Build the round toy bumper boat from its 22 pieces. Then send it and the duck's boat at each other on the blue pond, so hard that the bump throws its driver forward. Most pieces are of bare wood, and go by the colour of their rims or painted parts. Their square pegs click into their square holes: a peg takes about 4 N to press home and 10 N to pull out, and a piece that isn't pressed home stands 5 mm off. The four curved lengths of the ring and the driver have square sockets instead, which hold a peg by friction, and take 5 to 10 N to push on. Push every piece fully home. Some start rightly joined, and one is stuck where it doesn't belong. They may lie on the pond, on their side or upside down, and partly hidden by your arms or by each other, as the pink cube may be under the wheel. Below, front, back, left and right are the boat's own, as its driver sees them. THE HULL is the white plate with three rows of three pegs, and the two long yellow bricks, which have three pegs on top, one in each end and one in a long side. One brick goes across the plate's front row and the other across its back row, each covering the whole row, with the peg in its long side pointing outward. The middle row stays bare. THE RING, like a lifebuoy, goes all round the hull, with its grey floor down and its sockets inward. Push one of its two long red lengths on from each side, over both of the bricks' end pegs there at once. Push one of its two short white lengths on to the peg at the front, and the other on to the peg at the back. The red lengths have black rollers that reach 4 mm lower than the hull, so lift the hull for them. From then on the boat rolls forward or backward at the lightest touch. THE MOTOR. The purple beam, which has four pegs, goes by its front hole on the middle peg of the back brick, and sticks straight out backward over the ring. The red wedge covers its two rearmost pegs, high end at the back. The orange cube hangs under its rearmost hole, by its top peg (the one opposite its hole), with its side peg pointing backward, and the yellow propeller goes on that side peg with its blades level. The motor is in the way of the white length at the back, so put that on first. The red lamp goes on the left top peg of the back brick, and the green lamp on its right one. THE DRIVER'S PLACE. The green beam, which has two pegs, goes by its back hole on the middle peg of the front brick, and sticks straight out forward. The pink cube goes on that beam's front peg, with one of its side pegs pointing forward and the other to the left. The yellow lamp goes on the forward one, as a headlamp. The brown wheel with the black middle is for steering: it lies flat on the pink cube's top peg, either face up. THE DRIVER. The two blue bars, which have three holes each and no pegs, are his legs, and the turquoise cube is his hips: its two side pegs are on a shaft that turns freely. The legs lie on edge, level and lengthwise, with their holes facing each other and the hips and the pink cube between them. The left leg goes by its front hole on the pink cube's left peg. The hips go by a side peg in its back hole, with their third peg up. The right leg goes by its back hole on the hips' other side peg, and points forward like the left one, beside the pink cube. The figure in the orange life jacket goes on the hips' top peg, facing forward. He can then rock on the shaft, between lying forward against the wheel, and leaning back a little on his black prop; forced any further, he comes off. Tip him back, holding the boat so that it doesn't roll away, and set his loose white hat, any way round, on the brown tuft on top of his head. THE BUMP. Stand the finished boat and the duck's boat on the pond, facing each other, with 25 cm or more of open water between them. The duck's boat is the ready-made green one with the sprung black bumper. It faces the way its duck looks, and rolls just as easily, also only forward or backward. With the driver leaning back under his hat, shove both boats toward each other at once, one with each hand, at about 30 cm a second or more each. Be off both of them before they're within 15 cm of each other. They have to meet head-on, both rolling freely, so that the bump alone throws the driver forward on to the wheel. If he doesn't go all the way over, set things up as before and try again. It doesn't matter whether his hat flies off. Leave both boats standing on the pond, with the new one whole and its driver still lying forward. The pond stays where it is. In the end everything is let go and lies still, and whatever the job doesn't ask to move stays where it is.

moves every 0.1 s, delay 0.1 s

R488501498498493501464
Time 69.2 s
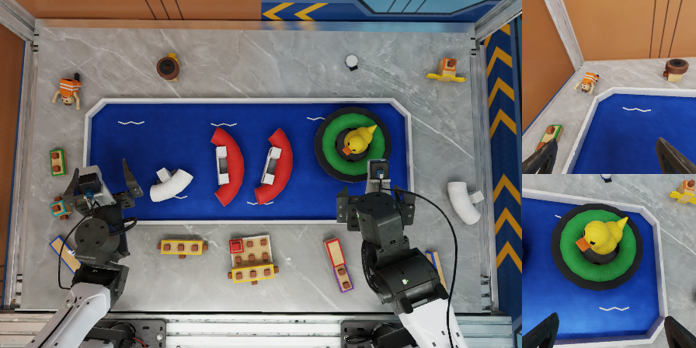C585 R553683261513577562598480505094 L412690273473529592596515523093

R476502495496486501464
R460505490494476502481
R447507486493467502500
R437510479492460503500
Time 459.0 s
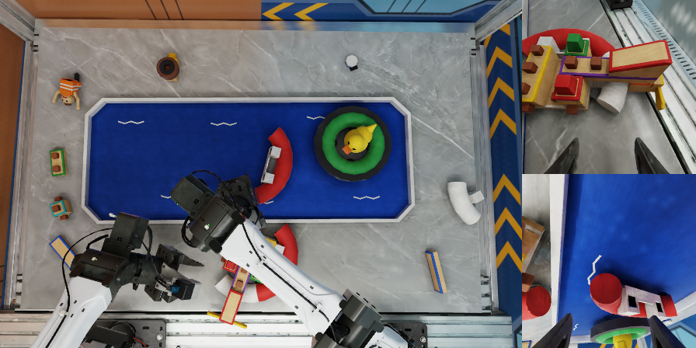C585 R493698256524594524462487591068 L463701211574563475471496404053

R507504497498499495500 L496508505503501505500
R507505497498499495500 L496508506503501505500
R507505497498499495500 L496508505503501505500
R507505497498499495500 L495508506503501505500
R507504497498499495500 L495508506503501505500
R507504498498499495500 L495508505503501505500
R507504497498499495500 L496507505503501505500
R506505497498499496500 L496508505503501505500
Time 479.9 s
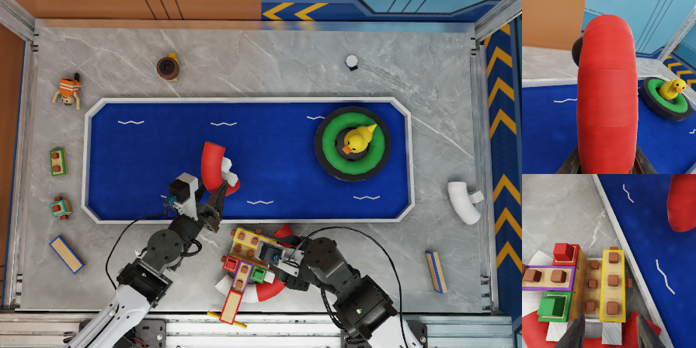C585 R502695227431569521529500596045 L476685265549530582586466461040

R507514500501502495500 L501487499503500498490
R507515500500502495500 L501488500503500498490
R508515500500502495500 L501487500503500498490
R508515500500502494500 L501487500503500498490
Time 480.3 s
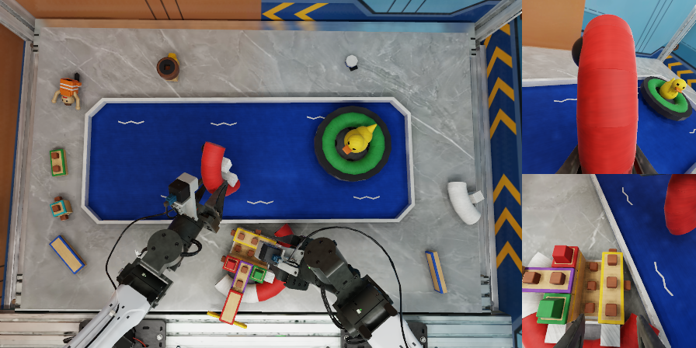C585 R502695228431569521529500596045 L476685265549530582586466461040

R508516499500502494500 L502487499503500498490
R508516499500502494500 L502487499503500498490
R508515499500502494500 L502486500504500498490
R508515499500502494500 L501486500504500497490
R508515499500502494500 L501486500504500497490
R508515499500502494500 L501486500504500497490
R508515499500501494500 L502486500504500497490
R508515499500501494500 L502486499504500497490
R507515498499501495500 L502486500504500497490
R507515498499501495500 L501486500504500497490
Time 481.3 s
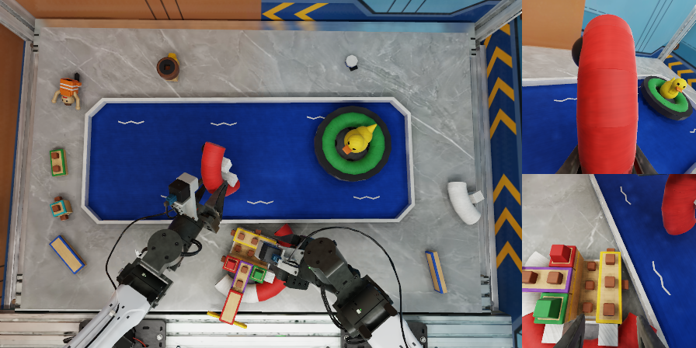C585 R503695228431569522529498596045 L476686265549531582586466461040

R507515498499501495500 L501486500504500497490
R507514498499501495500 L501486500504500498490
R507514498499501496500 L501486500504500497490
R506514498498501496500 L501486500504500497490
R506514498498501496500 L501487500503500498490
R506513498499501496500 L501487500503500498490
R506513498499501496500 L501487500503500498490
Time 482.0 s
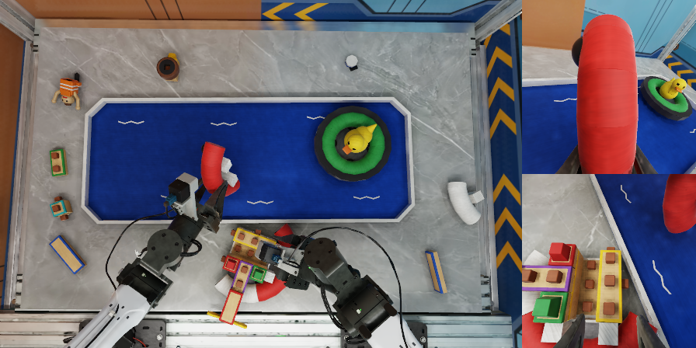C585 R503695228432570522529498596045 L476685265549530582586466461040

R506513498499501496500 L501488500503500498490
R506513498499501496500 L502489500503500498490
R506513498499501496500 L501490500503500498490
R505511499499501496500 L501492500
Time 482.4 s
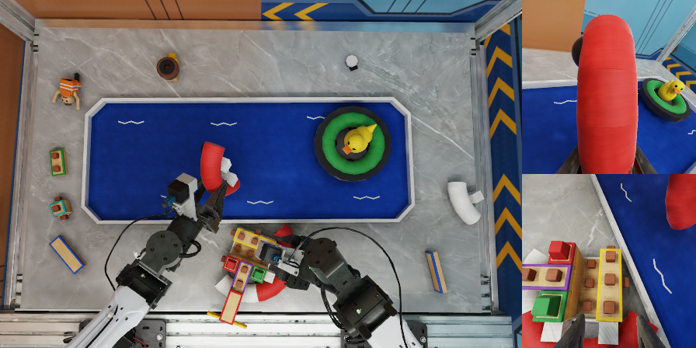C585 R504697228433570522530498595045 L476684265549529582585466461040

R503507500 L501492500
R501504500 L501492500
R501502500 L501492500
R501502499 L501492500
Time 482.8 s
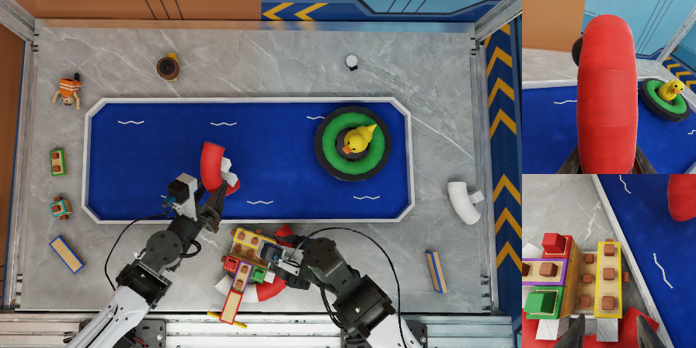C585 R504698228434572523530498595045 L476684265549529582585466461040

R501502499 L501492500
R501502499 L501493500
R501502499 L501496500
R501502499
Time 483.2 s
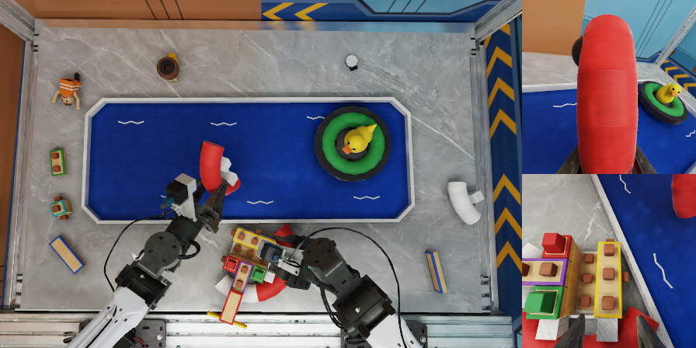C585 R504698228434572523530498595045 L476682265550527583585465460040

R500502499
R500502499
R500502499
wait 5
R498505499
R496508499
R495510499499501500500
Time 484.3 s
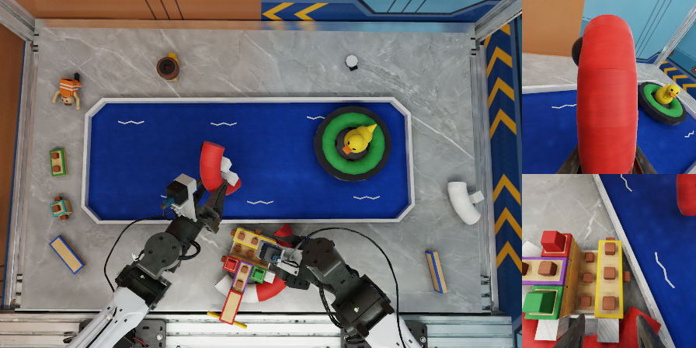C585 R504700227435573521529498596045 L477682265550526582585465460040

R495507501
R494504503500501501500
R493503504
R493502504
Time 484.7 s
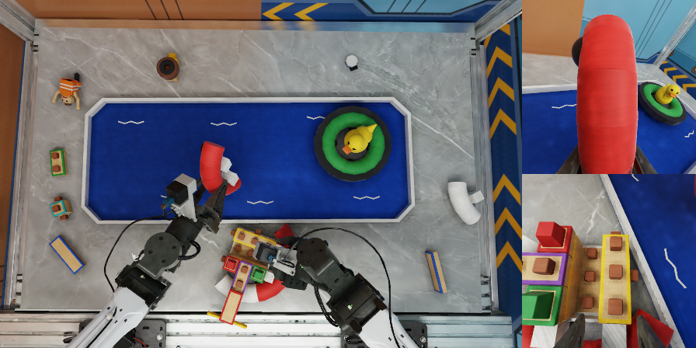C585 R503703226437575520529499596045 L477682265550526582585465460040

R494496505501501503500
R496491506502501504500
R496491506502501504500
R496491506502501504500
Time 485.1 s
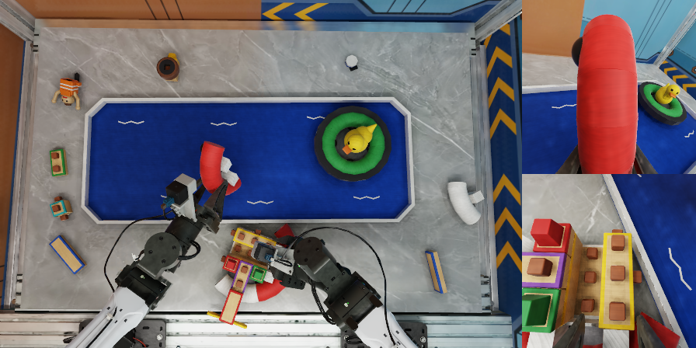C585 R503704226437575520528499596045 L477682265550526582585465460040

R496491505502501504500
R496491505502501504500
R496491505502501503500
R497492505501501503500
R497492505501501503500
R497492505501501503500
R496492505501501503500
R496492505501501503500
R497492505501501503500
R497492505501501503500
R497492505501501503500
R496492504501501503500
R496492504501501503500
R496492504501501503500
R497492504501501503500
R497492504501501503500
R496492504502500503500
R496492504502500503500
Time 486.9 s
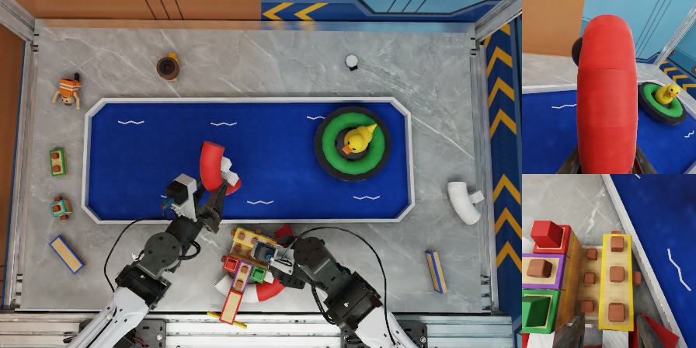C585 R502703227436574520529499596045 L477682265550526582585465460040

R496492504502500503500
R496492503502500503500
R496492503501500503500
R496493503501500503500
R497493503501500503500
R495488506502501504500
R494484508503501506500
R495484509503501506500
R495485508503501505500
R496489505502501504500
R497493502501500503500
R498495501501500502500
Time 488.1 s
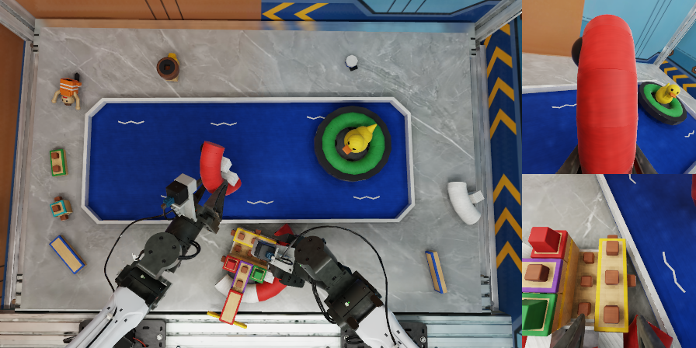C585 R502703228435573521530499595045 L477682265550527582585465460040

R498495501
R498495501
R498495501
R498495501
R498495501
R498495501
R498495502
R499496501
R499497501
R499497501
R499497501
R499497500
R499497500
R499497500
R499497500
R499497500
R499497500
R499498500
hold
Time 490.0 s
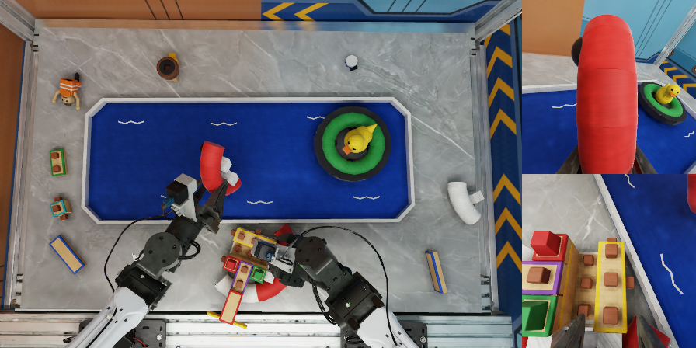C585 R502702228435572522530498595045 L477682265550527582585465460040

hold
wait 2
R495503502
R490506504
R491507504
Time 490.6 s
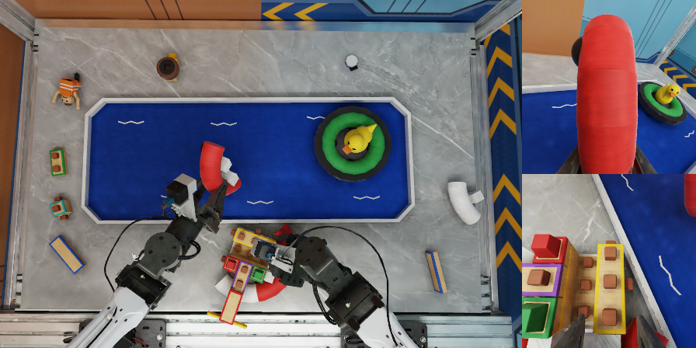C585 R501702229434572523531498595045 L477682265550527582585465460040

R490509504
R490506505
R490506506
R490507506
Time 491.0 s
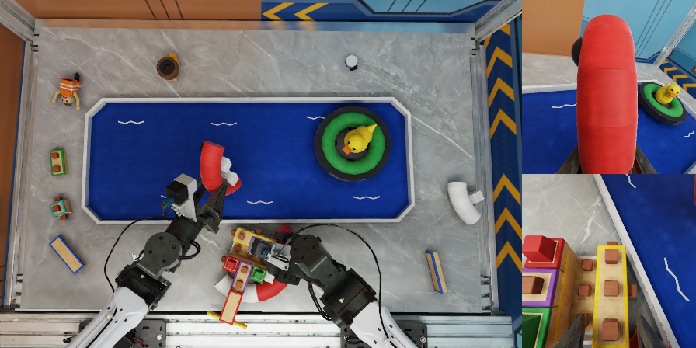C585 R499704229434572521530499595045 L477682265550527582585465460040

R490506506
R490505506
R495504505
R499503504
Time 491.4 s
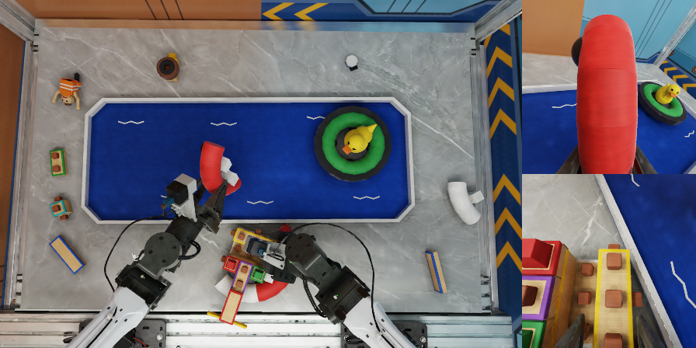C585 R497706229434572521530500596045 L477682265550527582585465460040

R500503504
R501504503
R501504502
R502505502
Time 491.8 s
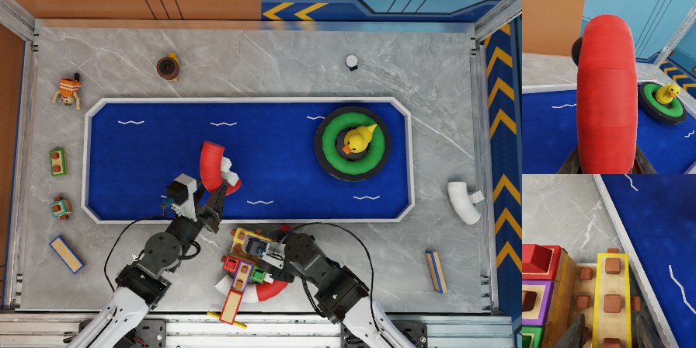C585 R497706229433571522530499596045 L477682265550527582585465460040

R502505502
R502505502
R502505502
R502505502
R502505501
R501504501
R501503500
R500503500
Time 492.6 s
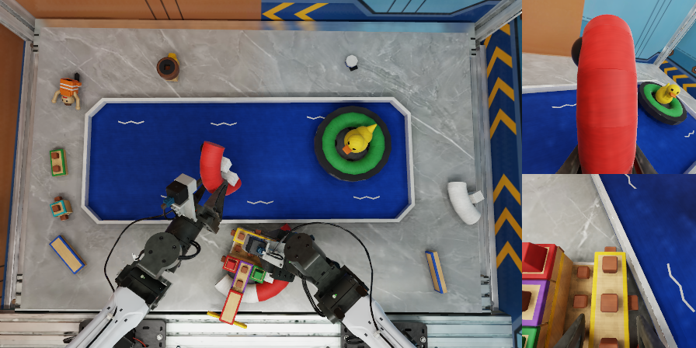C585 R497706230434572522530498595045 L477682265550527582585465460040

R500502500
R500503500
R500502499
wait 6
R500501499499499499460
R500501500499499499460
R500500500499500500470
